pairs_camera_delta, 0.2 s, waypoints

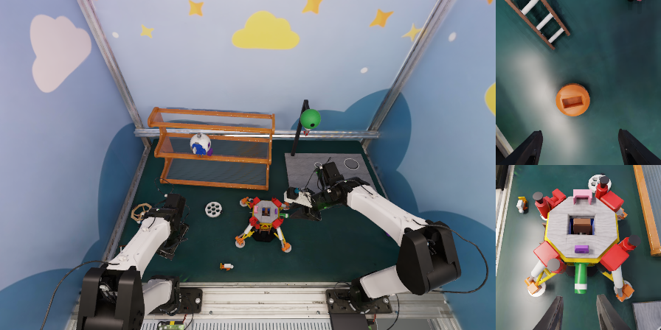R 161 167 823, -69 43 59, 6 -77 63, 32. L -270 283 830, -21 55 81, 34 -74 58, 75. Camera 882, 2 -64 -77

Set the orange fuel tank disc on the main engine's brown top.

R: position x=+0 y=-1 z=-1 rotation rx=+0.1 ry=-0.1 rz=+0.1 grip=+1 | L: position x=-11 y=+6 z=+2 rotation rx=-0.9 ry=-3.6 rz=+0.3 grip=+1
